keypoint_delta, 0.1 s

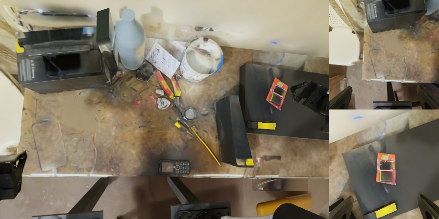R 517 504 126, 21 86 46, 91 1 -42, 91. L -266 399 -41, -2 88 47, 100 1 0, 92. Camera 701, 14 98 14, 99 -14 0

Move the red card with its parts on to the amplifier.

done
